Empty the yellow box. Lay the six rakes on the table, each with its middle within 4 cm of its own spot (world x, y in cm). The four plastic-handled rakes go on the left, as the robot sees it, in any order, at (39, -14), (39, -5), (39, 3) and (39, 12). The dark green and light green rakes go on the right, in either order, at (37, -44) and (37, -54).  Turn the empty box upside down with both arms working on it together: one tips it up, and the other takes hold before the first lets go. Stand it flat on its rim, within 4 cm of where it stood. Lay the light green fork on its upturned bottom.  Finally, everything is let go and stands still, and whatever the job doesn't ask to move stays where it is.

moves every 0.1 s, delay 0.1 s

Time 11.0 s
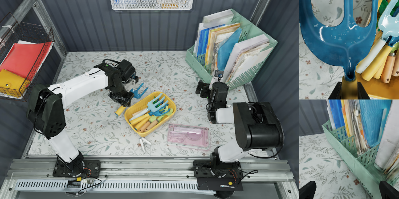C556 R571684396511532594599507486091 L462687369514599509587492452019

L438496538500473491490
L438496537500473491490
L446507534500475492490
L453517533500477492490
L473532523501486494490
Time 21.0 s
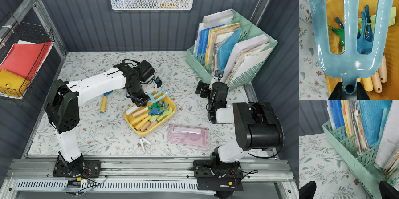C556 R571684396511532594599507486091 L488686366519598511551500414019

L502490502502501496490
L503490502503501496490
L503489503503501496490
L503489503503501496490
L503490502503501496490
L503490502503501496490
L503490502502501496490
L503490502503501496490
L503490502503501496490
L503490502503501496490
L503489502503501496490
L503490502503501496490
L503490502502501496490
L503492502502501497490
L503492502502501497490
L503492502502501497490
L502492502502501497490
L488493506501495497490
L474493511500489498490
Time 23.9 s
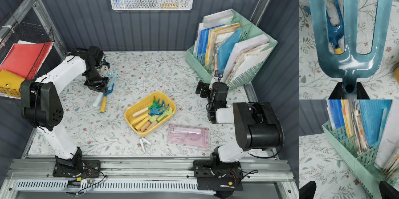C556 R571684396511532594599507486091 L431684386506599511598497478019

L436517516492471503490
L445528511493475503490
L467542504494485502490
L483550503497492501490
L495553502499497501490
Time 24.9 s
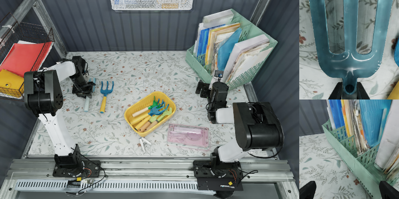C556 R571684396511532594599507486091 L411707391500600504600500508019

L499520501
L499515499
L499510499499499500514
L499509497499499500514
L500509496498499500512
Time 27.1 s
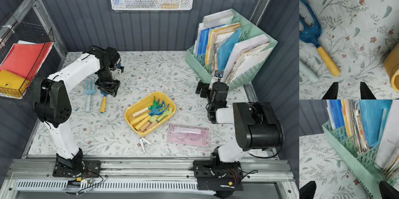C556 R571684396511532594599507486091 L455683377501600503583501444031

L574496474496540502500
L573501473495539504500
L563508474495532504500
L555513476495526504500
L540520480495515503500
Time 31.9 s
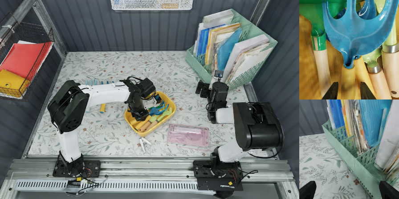C556 R571684396511532594599507486091 L485705359513599506546500411031

L498523500
L498521496
L497518493497502501469
L498509494498502500469
L498505496499501500481
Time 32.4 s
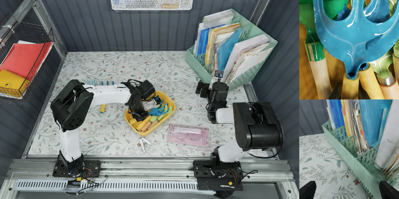C556 R571684396511532594599507486091 L486710360513599507546500411020

L497505497499501500481
L497505497499501500481
L497494496
L497484496
L497469496
L498456497
L498440498
L498430498
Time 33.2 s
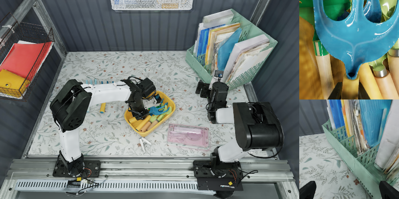C556 R571684396511532594599507486091 L486703360513599506546500411020

L496434496
L494443493
L491464491
L491480491
L492488492
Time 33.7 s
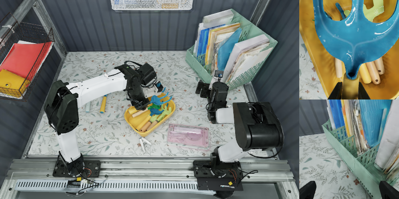C556 R571684396511532594599507486091 L486686361513599506546499411020

L495488495
L497488497
L498488498502500498490
L499487499503500498490
L499488499503500498490
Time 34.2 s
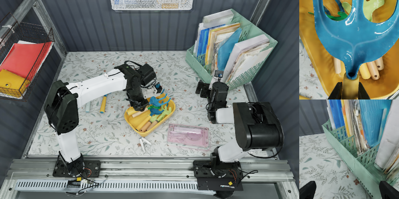C556 R571684396511532594599507486091 L486686360512599505545499411020

L499488499502500498490
L499488499502500498490
L498488500503500498490
L498487500503500498490
L498488500503500498490
L498487500503500498490
L498488500503500498490
L498488500503500498490
L499488500503500498490
L498488500503500498490
L498487500503500498490
L498488500503500498490
L498488500503500498490
L498488500503500498490
L498488500503500498490
L498488500503500498490
L498489500502500498490
L498493500
L499498500
hold
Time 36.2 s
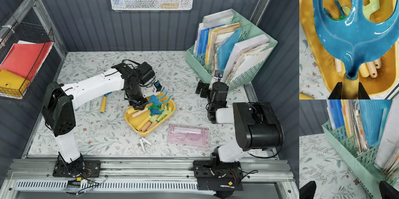C556 R571684396511532594599507486091 L486683360514599507545500411020

hold
R489497496494504504494 L484501504500494501490
R478494492489508508494 L469501509500489502490
R465487488482513514486 L445502514500480504490
R463485484476519517489 L427502521501473505490
R465495477469524518484 L418504522501469506490
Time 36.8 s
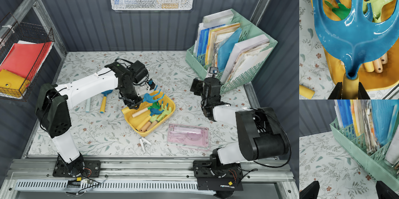C556 R557677397510541591597517482076 L473683363512599508559500419020

R468508468464526518490 L416505522501468507490
R470518461461527517485 L417505521501469507490
R469524458459527516490 L417506520500469508490
R465524456459527515486 L416506519500469508490
R461521455461527515491 L416506518500469508490
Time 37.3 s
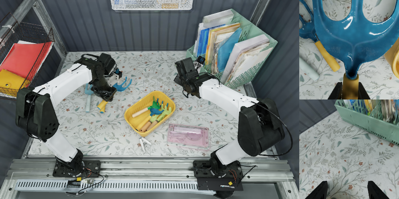C556 R535673392511574567583530453053 L440683374501599513587505452020

R457521454462526516487 L416506517499470508490
R455520453462526516491 L416507517499470508490
R453519453462525516487 L417507519499470508490
R450517453462525517491 L417507522499470508490
R454519455468521513492 L424515522499471508490
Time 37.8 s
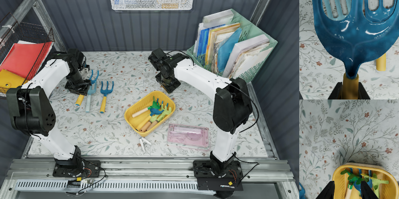C556 R511677383501595532560525424033 L407684382489599511599512492020

R459521458473517509500 L431524519499473507490
R467524464481511504500 L453540513498482505490
R473526472487508500500 L471551509499490504490
R486518481492505498500 L485554507500496503490
R495510489495504498500 L492556505500498503490
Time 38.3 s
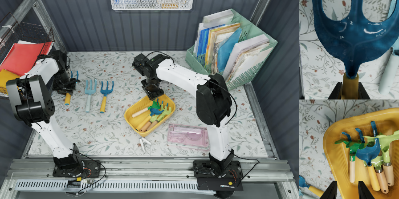C556 R495686373494599513548514414030 L391696386483598506598516514020

R502503494497503498500 L493546506501499503490
R504501497497503498500 L493536507502499503490
R505501496497502498500 L492529506502499503490
R505501496497502497500 L493528505501499503490
R505501496497501497500 L494524502
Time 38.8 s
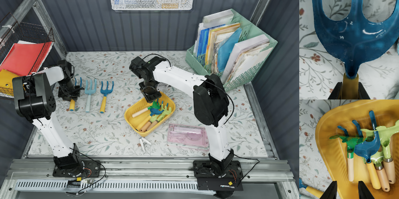C556 R494686372493599512547514413030 L391708387483598508598516515020

R505501497497501497500 L494519499498499502490
R505502497497501497500 L494513498498499502514
R505502496497501497500 L495511497498499502513
R506503496497501497500 L495511496497499502512
R506503496497501497500 L495511495497499502500
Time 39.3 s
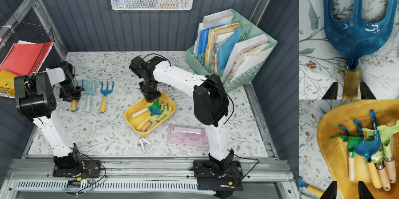C556 R494686372493599512546514413030 L391710388483598509598516515031

R506503496497501497500 L495511495497499502500
R506503496497501497500 L495511495497499502500
R506503495497501497500 L496511494496499502500
R506503496497501497500 L496511494496499502500
R505503497498501497500 L498499494497499501500
R505503497498501497500 L500486493497499501500
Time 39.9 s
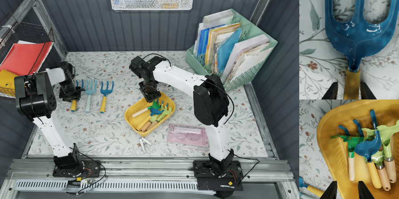C556 R494686372493599512546514413030 L390710388482598509597517515032

R505503497498501497500 L503468493
R505503497498501497500 L506450494
R505503497498501497500 L511436494
R505503497498500497500 L516433490
R504502497498500498500 L528445479496506494500
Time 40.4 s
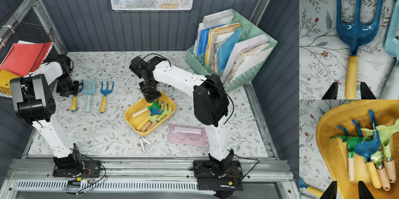C556 R494686372493599512546513412030 L392696388481598510597517516032

R503501499 L538457470494512487500
R502500499 L541471467493514484500
R502500500 L542478471494516483500
R502500500 L530487482496512488500
R502500500 L519492489498508492500
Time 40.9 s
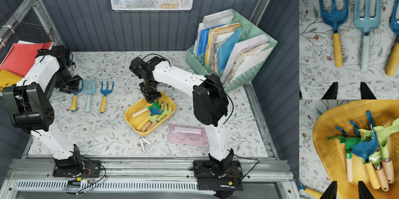C556 R494686372494599511546512412030 L404681380494599508600506504032

R502500499 L509495495499504495500
R502500500 L506496497500503497500
L504496498500503498500
L503496498
L503496498
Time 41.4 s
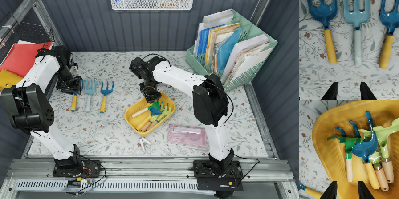C556 R494686372494599511546512412030 L406681379498600507600502500032

L503496498
L503496499
L503496499
L502496500
L502497501
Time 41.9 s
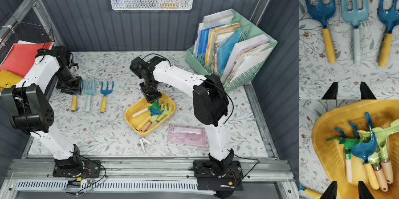C556 R495686372495599510546512412030 L407680378499600506600501499032

L501497501
L501497501
L501497501
L501497501
L501497501
L501497501
L501498501
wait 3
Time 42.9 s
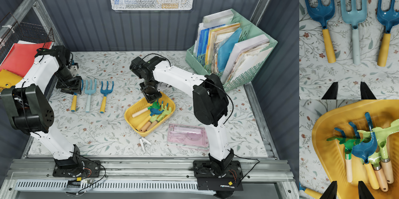C556 R495686372495599510546512412030 L407680378500600507600500499032

R494513498502499496500
R489527496504498493500
R485540496506497490500
R483546496508497489500
R489543500507499491500
R496537504506502494500
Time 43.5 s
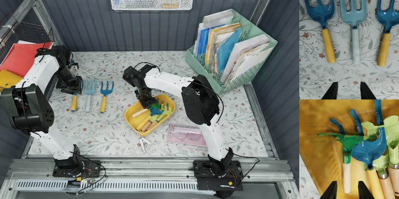C556 R490698370503599512551509415030 L407680378500600507600500498032

R500529506505502497500
R502524506505503499500
R502522505504502499500
R502521504504502499500
R502520504503502499500
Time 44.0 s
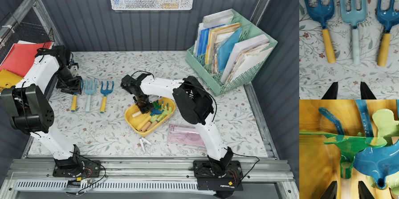C556 R489708370506599514552509415030 L407680378500600507600500498032

R502521504503502499500
R501516504503502499500
R502512504503502499500
R502511504503502499471
R502511504503502499471
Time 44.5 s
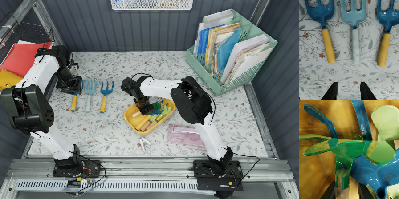C556 R489711370506599514551509415017 L407680378500600507600500498032

R503511502503502498485
R503511502502502498485
R504511502502502498485
R504500502502502498490
R504489502502502498490
R503473502502502498490
R502458503503502499490
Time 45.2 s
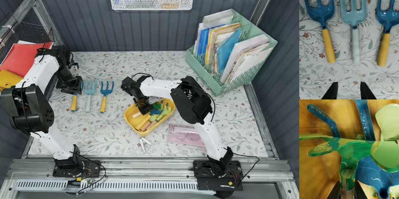C556 R488709371505599514551510415017 L407680378500600507600500498032

R504444502503502499490
R506435500503501499490
R507433499503501499490
R509436497503501499490
R512455495502501498490
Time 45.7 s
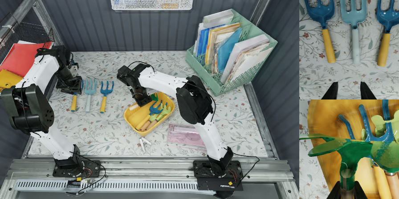C556 R486693373504599516551511415017 L407680378500600507600500498032

R513474494501501497490
R512485495501501497490
R508487498502501498490
R506487500503501499490
R504487501504501500490
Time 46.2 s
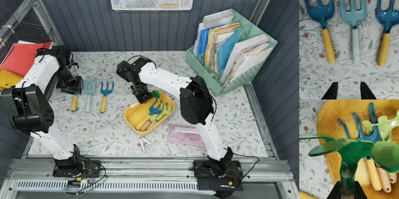C556 R488687371507599514551508415017 L407680378500600507600500498032

R504488501504501500490
R504488501504501500490
R504488502504501500490
R504488501504501500490
R503488501504501500490
R503488501504501500490
R504488501504501500490
R503488502504501500490
R503488502504501500490
R503488502504501500490
R503488502504501500490
R503489501504501500490
R503489501503501501490
R502489501503501501490
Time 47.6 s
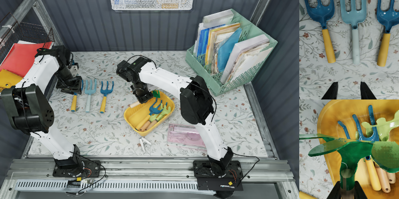C556 R488686371507599514551508415017 L407680378500600507600500498032

R502489501503501501490
R502489501503501501490
R502489501503501501490
R502489501503501501490
R502490500503501501490
R501491500
R501495500
R500500499
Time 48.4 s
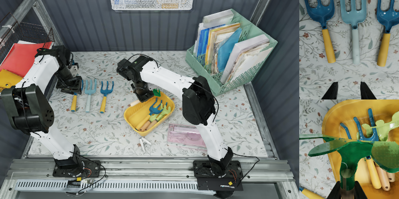C556 R489683372507598517550511414016 L407680378500600507600500498032

hold
hold
R513502504500494500490 L515500498499503500500
R527502508500487500490 L531501495499507500500
R549503515500476500490 L554501491498513500500
R561503523501467501490 L567502486497515501500
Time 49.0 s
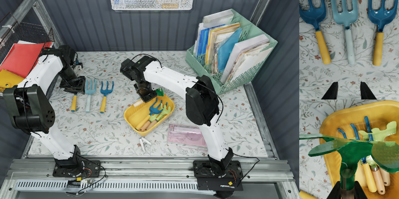C556 R498684372507598516556509418017 L416679379501600507599500489032

R564504526501460502490 L574504482496516501500
R562506527501455503490 L574506480495515502500
R558508527501452503490 L572507481495514502500
R557509526501450503490 L571508483495514503500
R556510525501449503490 L571508487495514503500
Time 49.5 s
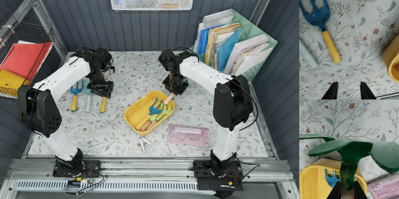C556 R531684381501599516584508446017 L450679371503600505591500460032

R556510524501448503490 L572508488495514503500
R544520520501453503490 L571508488495514504500
R532531515501458504490 L571508487495515504500
R513547508500469504490 L561514487495511504500
R499558506500478504490 L551519487495508504500
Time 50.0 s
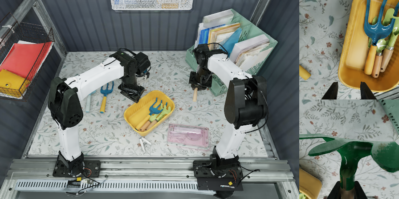C556 R554688387495599515599508486017 L484680366503600503577500437032

R492561506500486504490 L535526489495502505500
R490557507501491505490 L528529492496499504500
R490545509503493505490 L514523496497497504500
R490536509503495505490 L506515499498496502500
R491531508503496505490 L502508502499496501500
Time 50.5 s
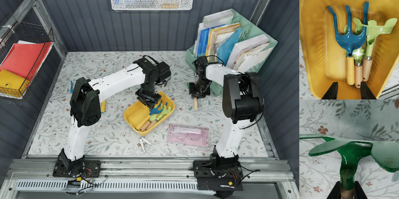C556 R554705386493599513600508496017 L495687362499600499575500433032

R491530506502497504490 L500506503500497501500
R492526502500497504490 L500506503
R492521501499497504490 L500506503
R493516500499497504517 L500506503
R492515499499497504517 L500506503
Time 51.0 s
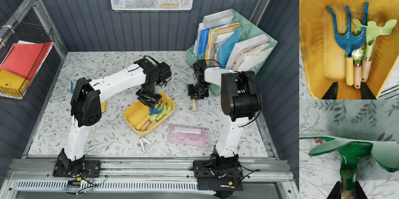C556 R554709388493599515600508496017 L495686362500600499575500434032

R492515498498497504514 L499507502
R493515497498497504500 L499507502
R493515497498497504500 L499507502
R493515496498497504500 L499507502
R493515496498497504500 L499507502
R493515496498497504500 L499507502
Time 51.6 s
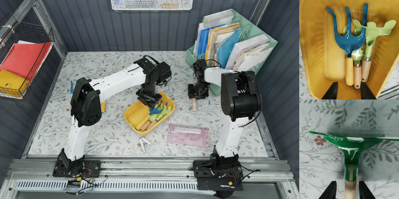C556 R553709389493598516600508496031 L495686362500600500575500434032

R494501494497497504500 L499507502
R495486493497497504500 L499507502
R499464490497497503500 L499507502
R502442491499498503500 L500505501
R499427487500498500500 L500502501
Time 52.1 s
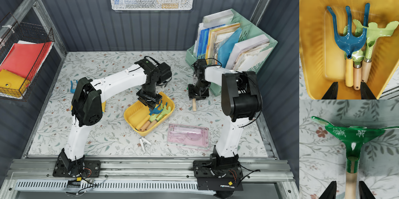C556 R553703387491599513600509497031 L495688363499600499576500435032

R494426479498498498500
R485446468492498493500
R478465461488499489500
R484485468489501490500
R496495478492503493500
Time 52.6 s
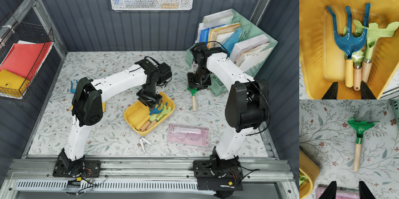C556 R546680380497599511600503503031 L495688363499600499576500435032

R505500490495504496500
R506500497498504498500
R503499500
R502499501
R501499502
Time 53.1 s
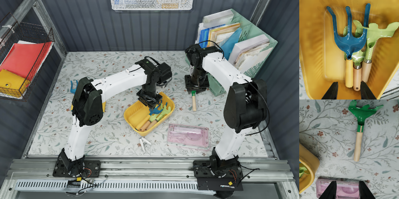C556 R547680377500600507600500500031 L495688363499600499576500435032

R501499502
R501499502
R501499502
R501499502
R501499502
R501499502
R501499502
R500499502
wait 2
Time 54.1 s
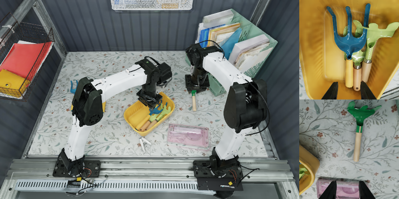C556 R547680378500600508600500499031 L495688363499600499576500435032

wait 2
L497512497504500497500
L495523494508499494500
L493533493511499491500
L500527499516499486500
L511519507516499485500
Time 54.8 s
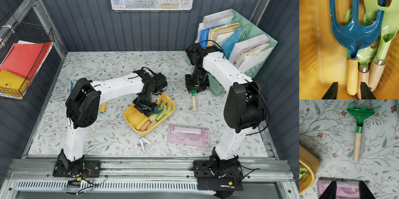C556 R547680378500600508600500499031 L488701357498600500576502436032

L516516511513499487500
L517513513510499490500
L512514509507500493500
L507515505505500495500
L504516502503500497500
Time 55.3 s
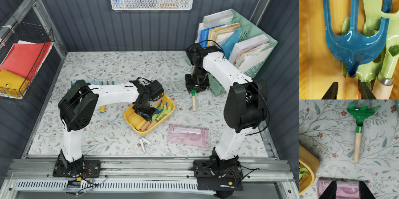C556 R547680378500600508600500499031 L491707360508599510577501436032

L503517500
L503518499
L503514498
L502512497
L502512497500500499468
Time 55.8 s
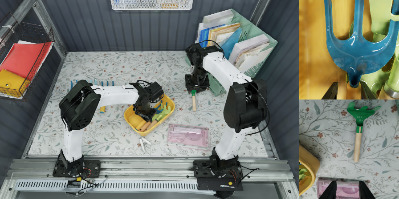C556 R547680378500600508600500499031 L491710361508599512577501436032

L502512497500500499468
L500511497500500499483
L500511497500500499483
L500511497500500500483
L495502501
L490492505
L488478506
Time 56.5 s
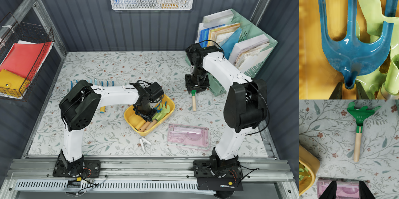C556 R547680378500600508600500499031 L492710361509599512577501436018

L488463507
L491443505
L496428504502501497490
L498428502502501497490
L494437498
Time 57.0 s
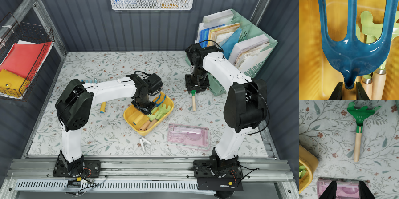C556 R547680378500600508600500499031 L492693364510599513577500436018

L490462494
L489480492
L490489493
L494489497
L497489499
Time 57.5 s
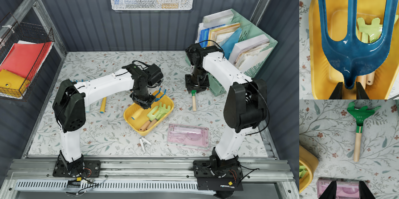C556 R547680378500600508600500499031 L490686363507599510577501436018

L498488501502501497490
L498488501502501497490
L498488501502500497490
L499488501502500497490
L499488501502500497490
L499488501502500497490
L499488501502500497490
L499488501502500497490
L499489501502500497490
L499491501502500497490
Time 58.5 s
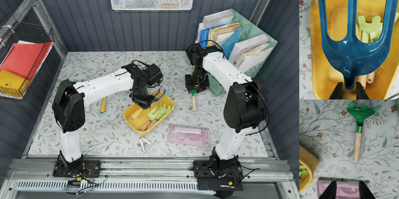C556 R547680378500600508600500499031 L489685363508599511577501436018

L500495500
hold
hold
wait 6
L499502499
hold
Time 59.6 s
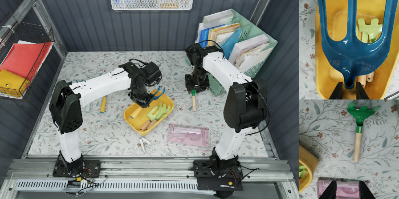C556 R547680378500600508600500499031 L489683363509599512577501436018

hold
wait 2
R489500494499505499500 L487501510500494500490
R478500488497511498500 L474502520500487500490
R460500479496521497500 L454503535501477500490
R448500473495529497500 L442503544502469500490
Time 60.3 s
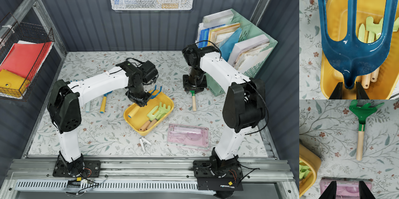C556 R543680377502600507600499494031 L484684366508599512581500441018

R444500468494536496500 L436503549502465500490
R444500466493541495500 L434504551502463500490
R447501466493543494500 L442514546502466501490
R449502465493544493500 L449524541502468501490
R457507467494537494500 L470542528501479502490
